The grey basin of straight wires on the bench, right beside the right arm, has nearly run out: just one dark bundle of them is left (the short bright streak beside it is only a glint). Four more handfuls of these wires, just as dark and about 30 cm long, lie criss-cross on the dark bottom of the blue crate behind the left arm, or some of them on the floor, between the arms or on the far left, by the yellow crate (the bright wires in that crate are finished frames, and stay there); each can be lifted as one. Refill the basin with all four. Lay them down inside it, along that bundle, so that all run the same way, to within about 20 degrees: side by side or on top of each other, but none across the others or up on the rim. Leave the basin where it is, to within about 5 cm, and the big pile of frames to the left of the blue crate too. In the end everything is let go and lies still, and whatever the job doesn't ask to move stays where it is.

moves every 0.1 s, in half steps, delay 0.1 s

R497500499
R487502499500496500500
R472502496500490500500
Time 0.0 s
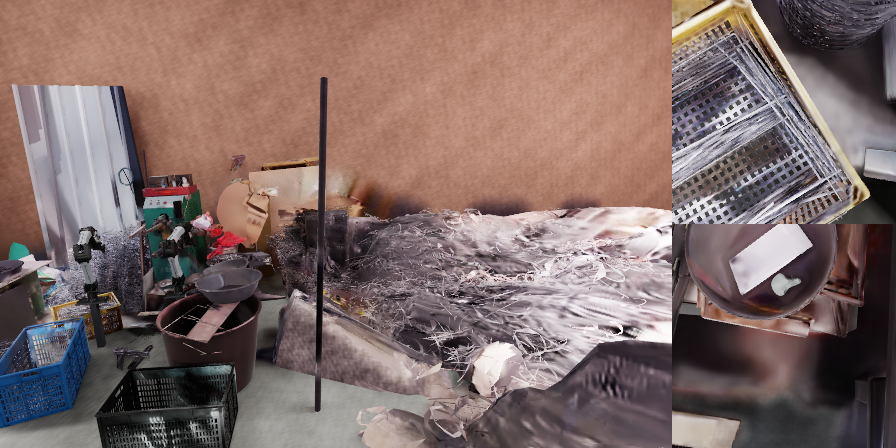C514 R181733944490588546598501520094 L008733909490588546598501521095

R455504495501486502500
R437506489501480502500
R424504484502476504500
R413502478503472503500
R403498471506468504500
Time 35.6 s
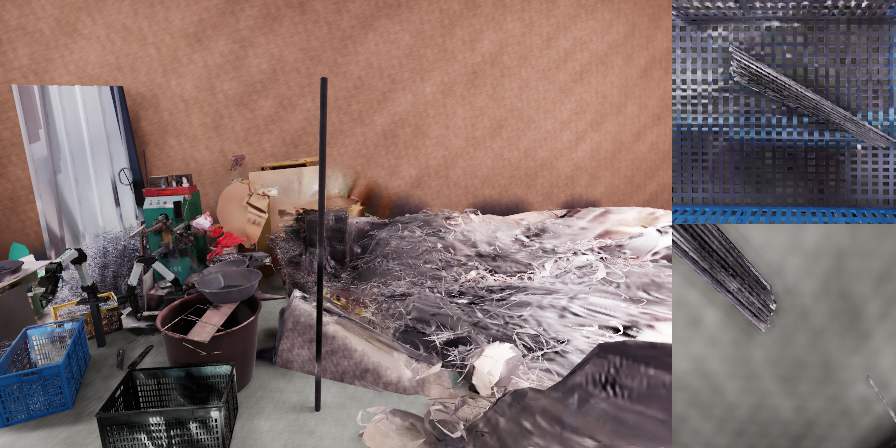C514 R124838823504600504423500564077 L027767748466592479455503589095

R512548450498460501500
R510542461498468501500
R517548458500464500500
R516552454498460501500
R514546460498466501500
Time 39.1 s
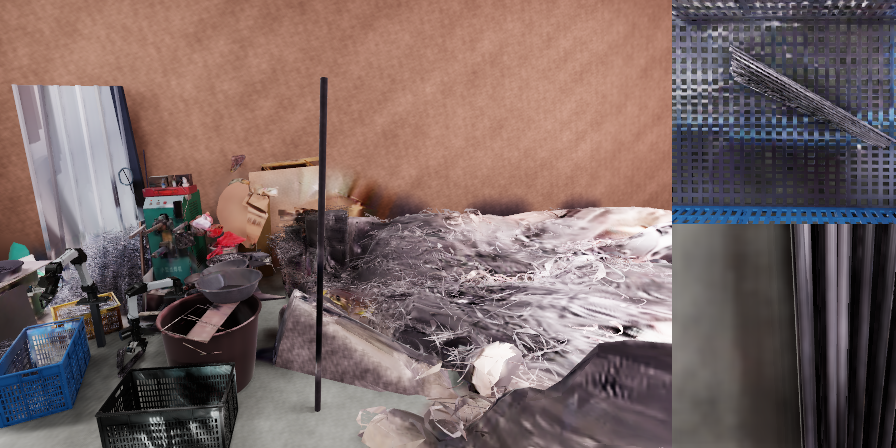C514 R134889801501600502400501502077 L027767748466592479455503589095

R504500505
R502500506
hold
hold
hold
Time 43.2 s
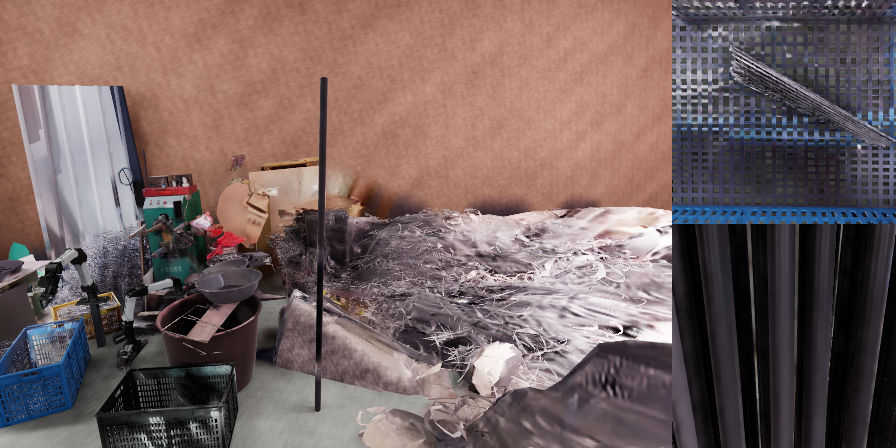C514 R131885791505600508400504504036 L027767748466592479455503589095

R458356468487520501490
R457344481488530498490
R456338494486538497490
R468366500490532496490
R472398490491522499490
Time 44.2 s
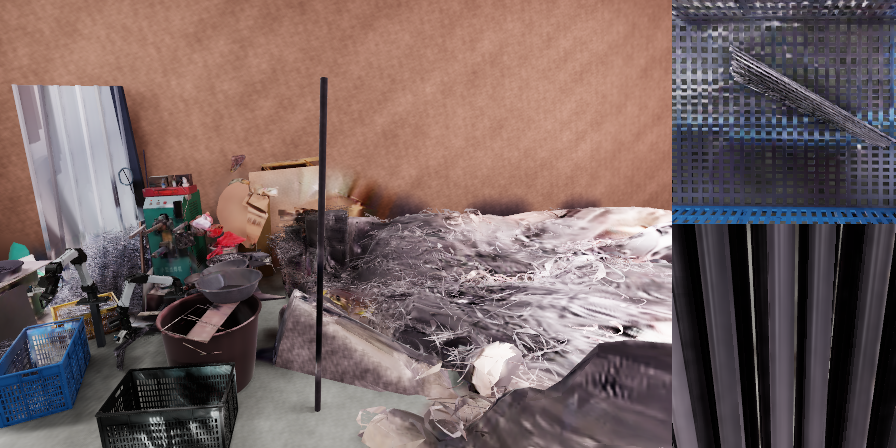C514 R127861794511599506404509526036 L027767748466592479455503589095

R480458472490500506490
R482470477492500506490
R491486489
hold
R501508502
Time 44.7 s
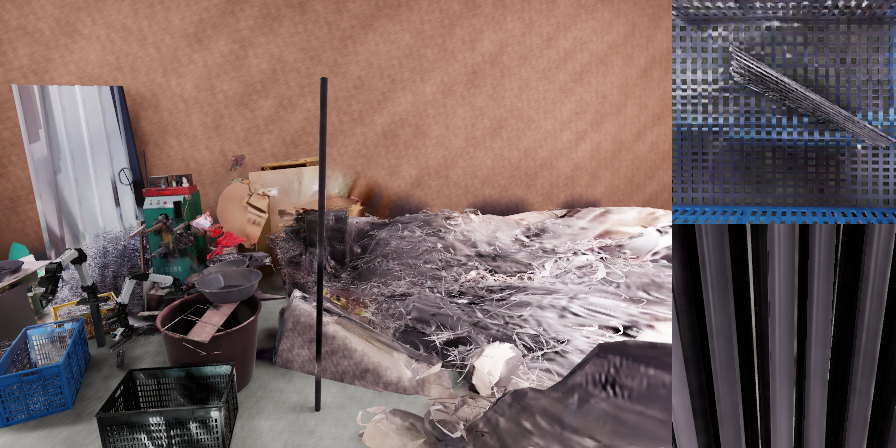C514 R125855790508600501404508526036 L027767748466592479455503589095

R501508502
R501508502
R501508502
R501508502
R501508502
R499506503
R501506502
R501506502
R498468522500516496490
R496430543500532489490
R499396561500546485490
R490366565498554486490
R487360557495558489490
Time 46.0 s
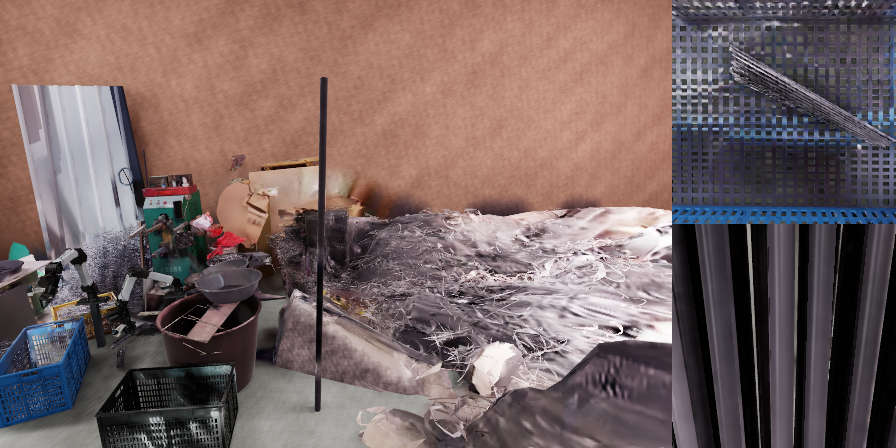C514 R125846800515599502410513542036 L027767748466592479455503589095

R497368555495556487490
R513384564498556484490
R526398574500556478490
R533404579501556476490
R532404578499558477490
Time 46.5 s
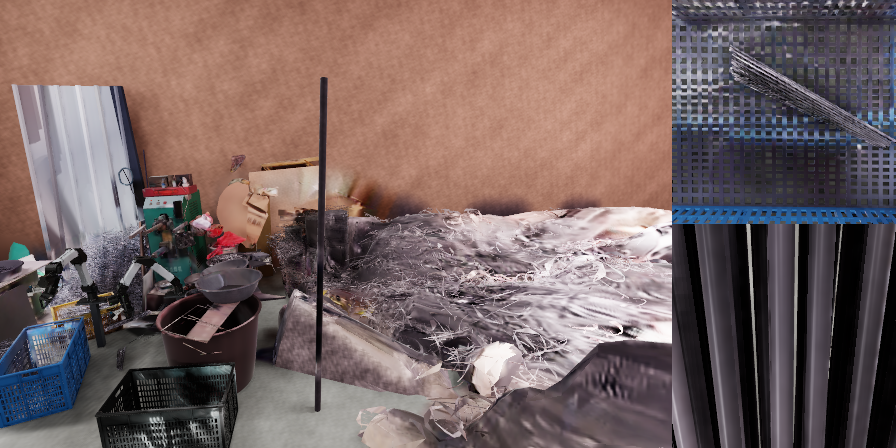C514 R123825811518598493431518570036 L027767748466592479455503589095

R531404574496558480490
R532406571494556481490
R535412570494556481490
R537416569494556481490
R542422569492556482490
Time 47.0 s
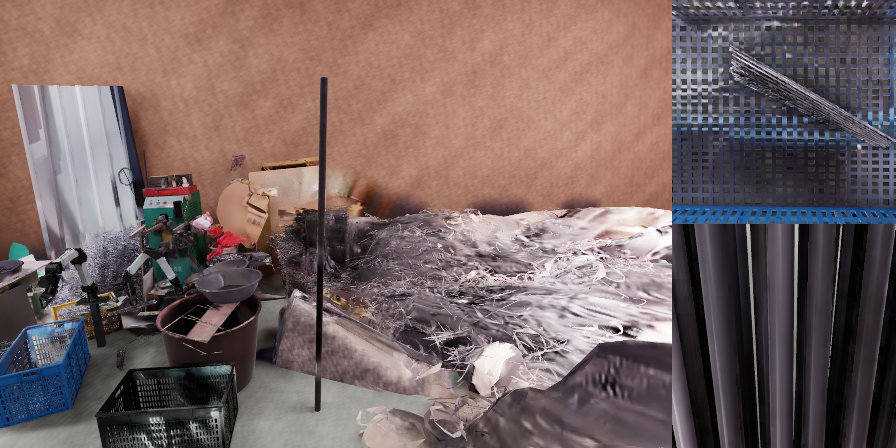C514 R125808827520597483462523590036 L027767748466592479455503589095

R545426566492556482490
R547430565490556482490
R547432561490556482490
R546438559489554483490
R547440556488554486490
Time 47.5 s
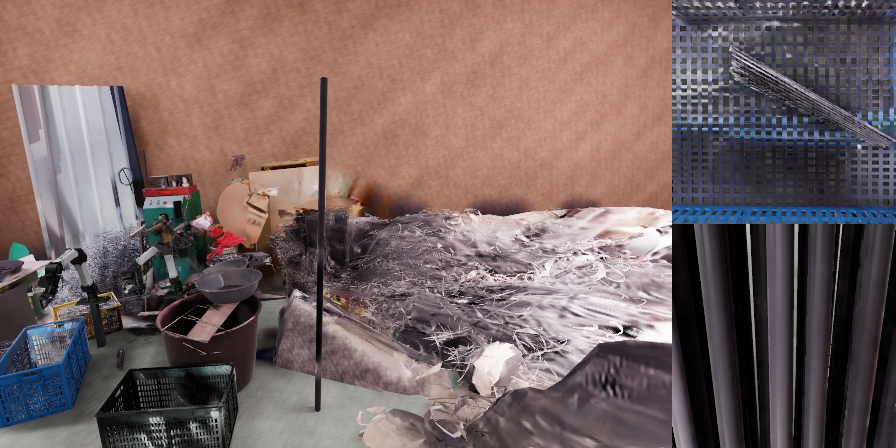C514 R129795841516595473498527596036 L027767748466592479455503589095

R546446554486554488490
R547448552486554488490
R546450548485554491490
R543454545485554491490
R540456544485552495490
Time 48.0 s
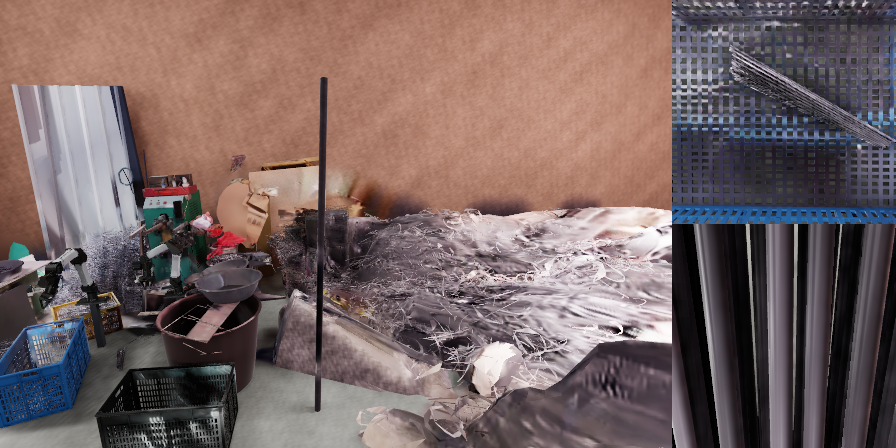C514 R135785855504594466533531589036 L027767748466592479455503589095

R539460542485552495490
R535462542487552499490
R534464540487550501490
R530464542488550503490
R528466540491550504490
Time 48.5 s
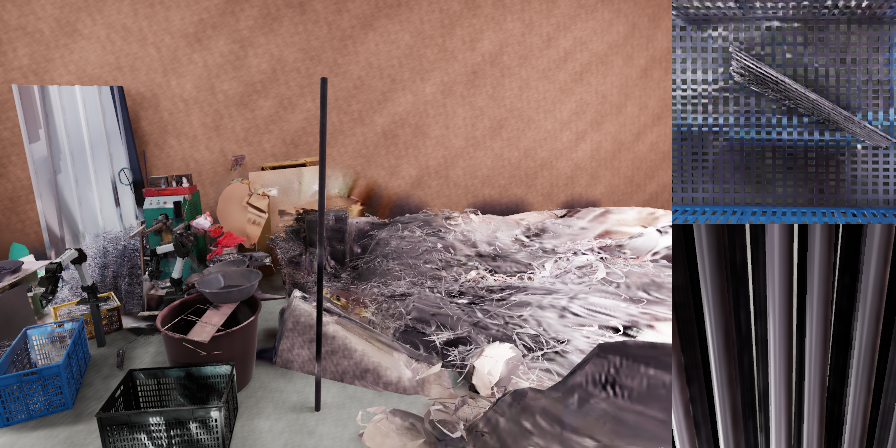C514 R141777868488593465562534570036 L027767748466592479455503589095

R525466544492548508490
R521466545495548509490
R521464550498548510490
R518460553503546512490
R516454560507544512490
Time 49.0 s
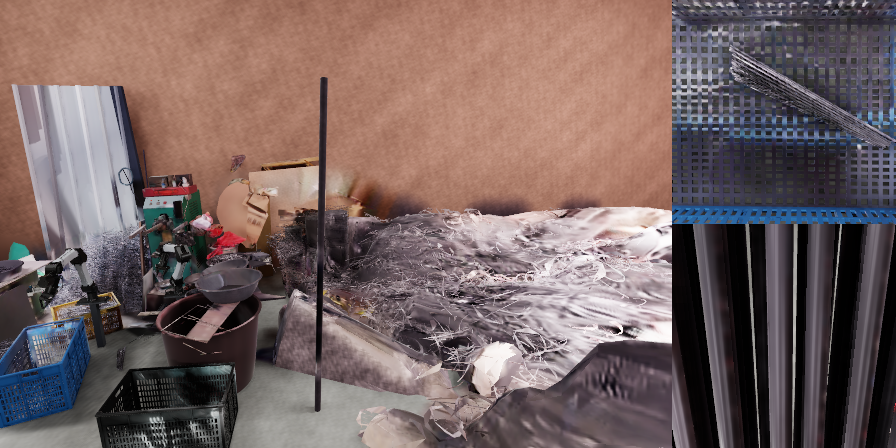C514 R147772879474593473583536543036 L027767748466592479455503589095

R515450567512542512490
R518448575517542510490
R522450580521540509490
R516462558518524506490
R520462559517522504490
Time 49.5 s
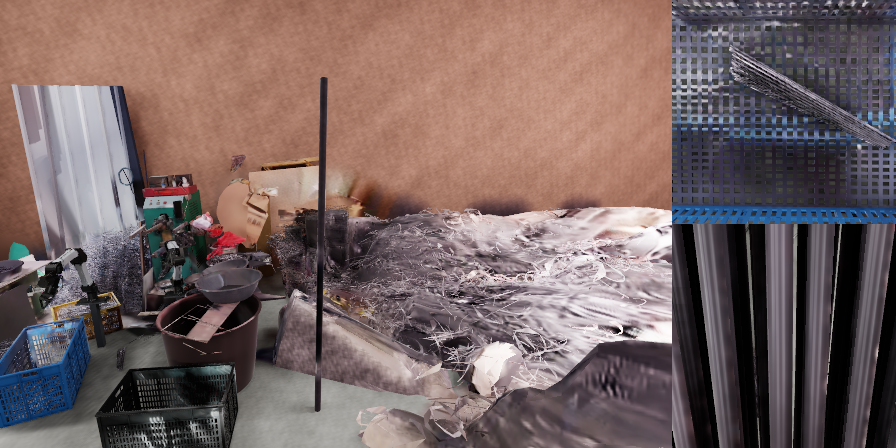C514 R153766893465593491592536515036 L027767748466592479455503589095

R525462565518524501490
R521462561516522502490
R529462570519524499490
R534462572521524498490
R535464570518524497490
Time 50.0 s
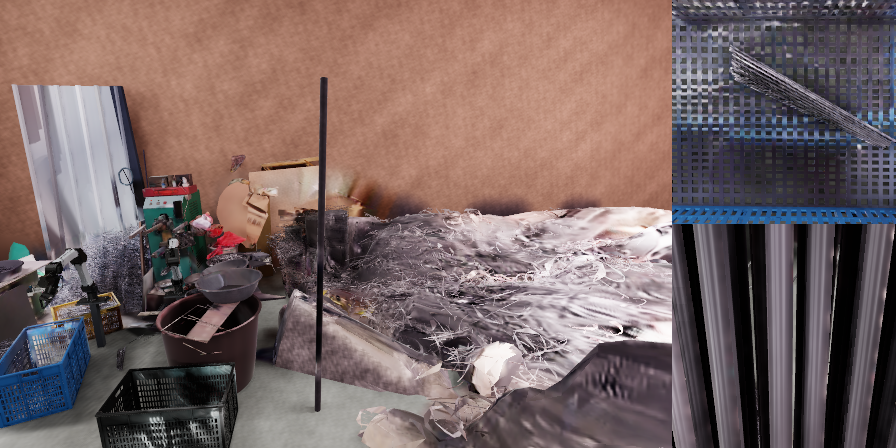C514 R160761901466594503594534499036 L027767748466592479455503589095

R543464573519524494490
R549464575518524492490
R552464574518524490490
R561464574519524488490
R567466572517522489490
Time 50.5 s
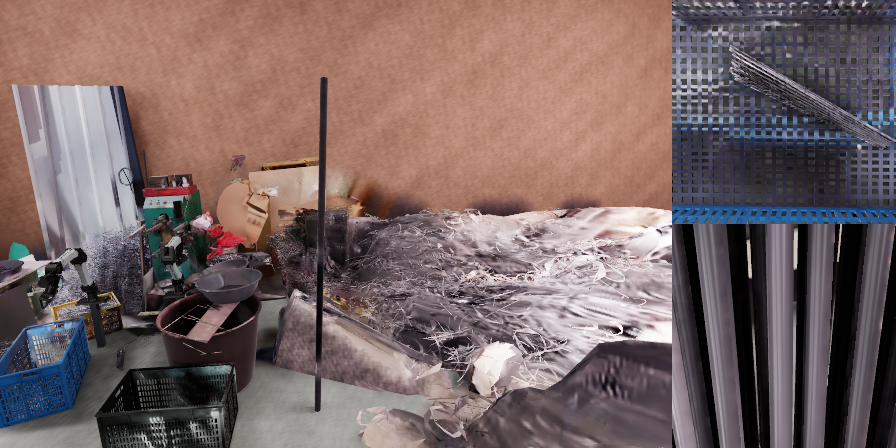C514 R171757912474595514594529480036 L027767748466592479455503589095

R574466573516524487490
R580470568515524485490
R583470565513522484490
R587472563513522484490
R569474556513516484490
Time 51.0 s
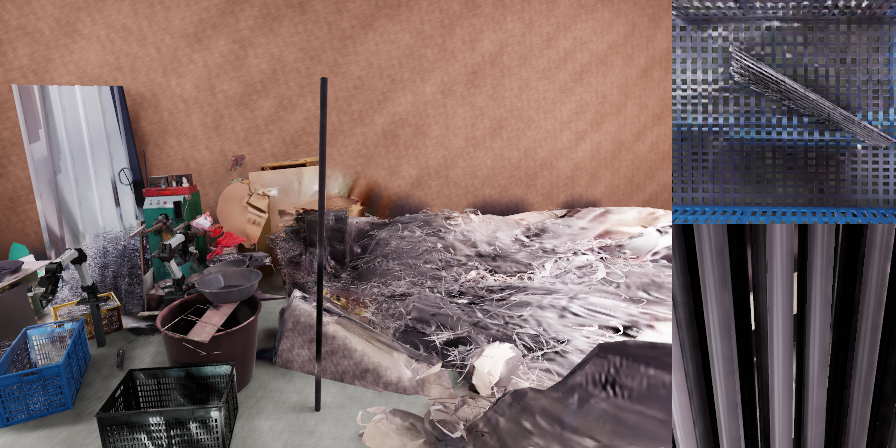C514 R186754920484597519589523461036 L027767748466592479455503589095

R573478550513514484490
R581478549511516485490
R596476553510520483490
R583478550510516483490
R585480543510514483490
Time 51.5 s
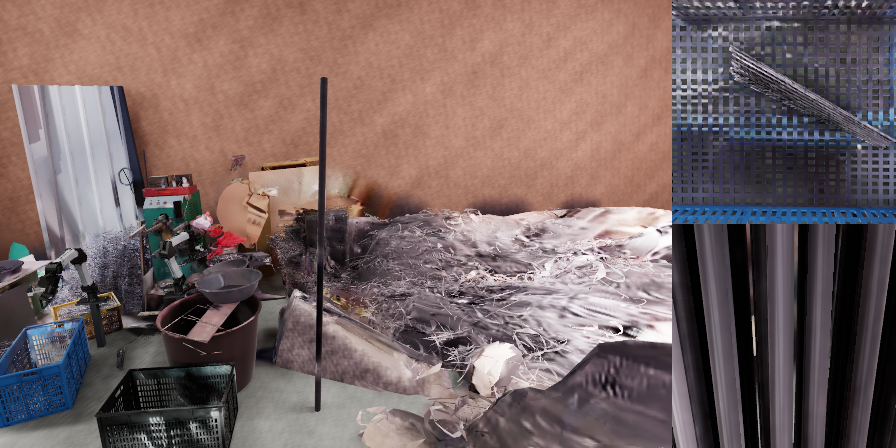C514 R199752925492598519584517448036 L027767748466592479455503589095

R592482538509516481490
R606482536508520482490
R591484536508516482490
R594486533508514482490
R598486527507514480490
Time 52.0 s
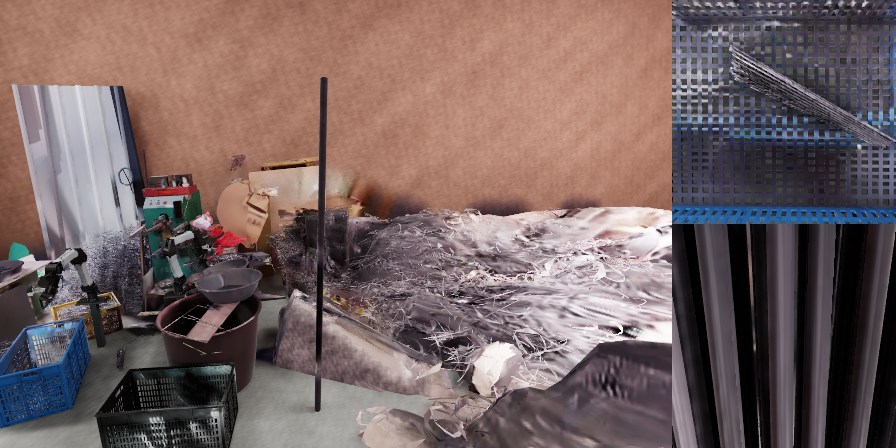C514 R213753926498599517577512437036 L027767748466592479455503589095

R610488524505518481490
R599488524505514481490
R599490519504514479490
R600492512502514480490
R613494505500516480490
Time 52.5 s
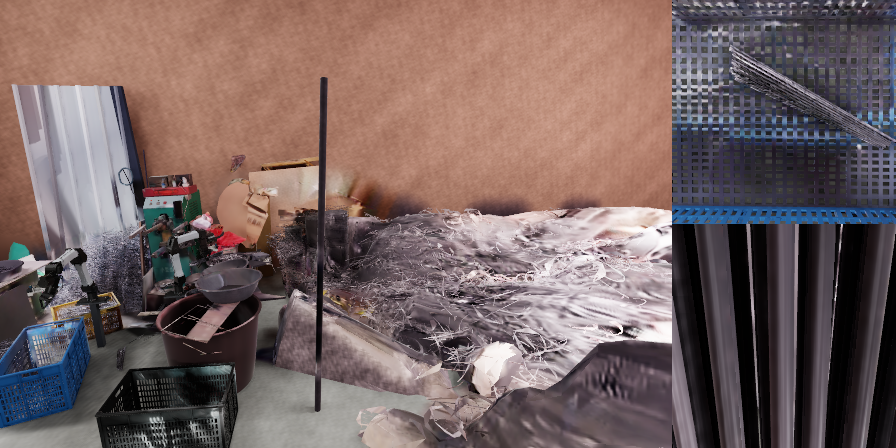C514 R227754926503599514569508428036 L027767748466592479455503589095

R601492508502514480490
R601496503500514480490
R601498499500514480490
R607498492499514481490
R599498493499512481490
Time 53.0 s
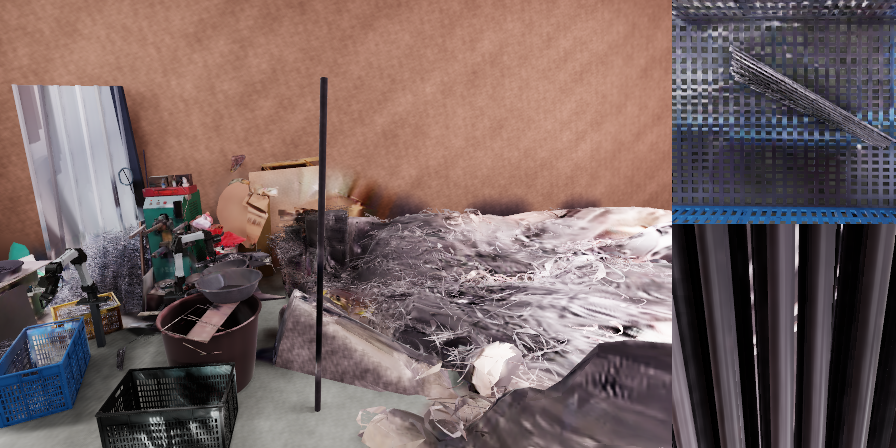C514 R243757922507599508558503419036 L027767748466592479455503589095

R585506497499510481490
R569512499501506482490
R561514501502504484490
R556518500502504484490
R550522501499504487490
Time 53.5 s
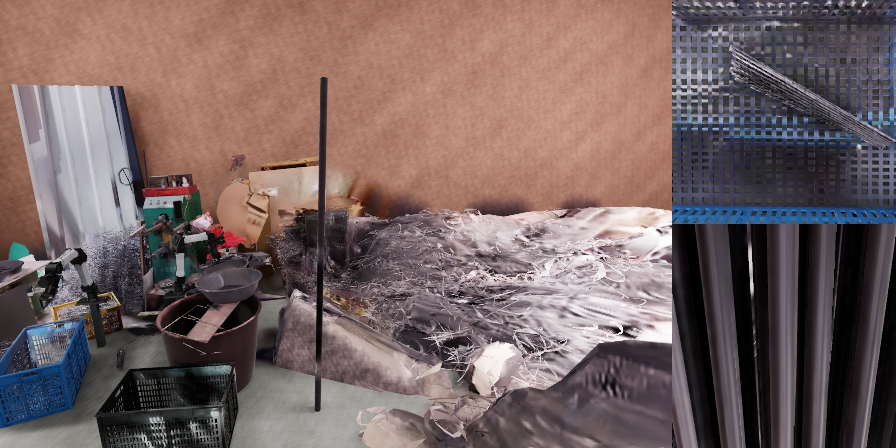C514 R250759920511599507554500416036 L027767748466592479455503589095

R544524501498502490490
R544520501498502490490
R544518501499502487490
R543516499499502487490
R541516500499502487490
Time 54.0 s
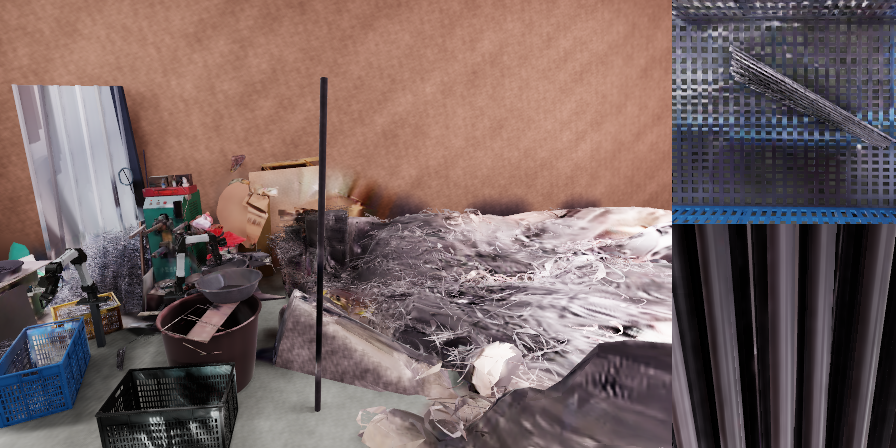C514 R253762919511599506553500415036 L027767748466592479455503589095

R539512501499502487490
R536508502499500487490
R532506504500500489490
R532504504500500489490
R529504503498500490490
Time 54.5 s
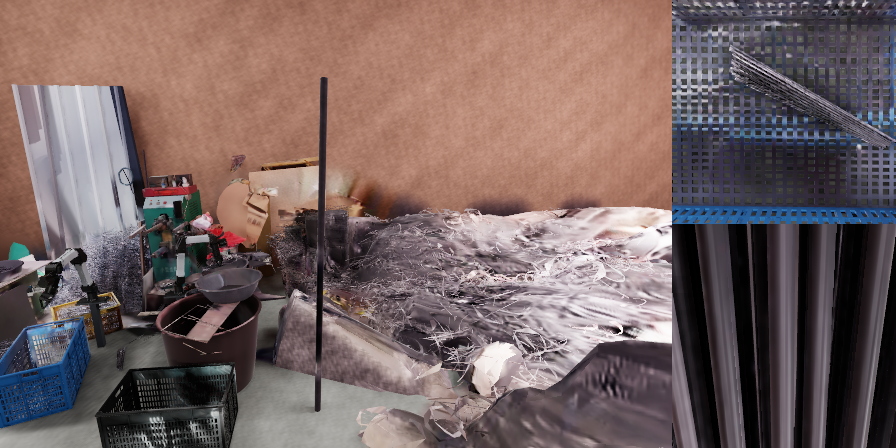C514 R254763919511599506553499415036 L027767748466592479455503589095

R529504503498500490490
R528502504498500490490
R520500502501500491490
R513496501501500493490
R506496500
